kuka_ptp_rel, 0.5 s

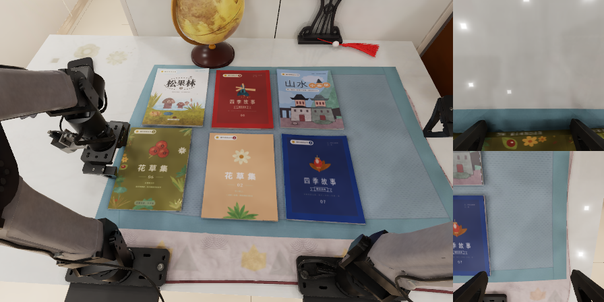R joints -42 84 79 -74 -8 -41, 235 -401 173, 24 0 -97, 0 -100 0, 91. L joints 13 89 48 -45 -2 -76, 240 300 12, 2 6 -100, 100 -1 2, 91. Camera -45 -5 545, 51 5 -86, 5 -100 -2

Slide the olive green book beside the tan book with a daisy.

R: GRIP(92.0)
L: PTP_REL {A1 -2.78, A2 -0.48, A3 -0.42, A4 0.05, A5 0.06, A6 -2.23}
L: GRIP(91.9)
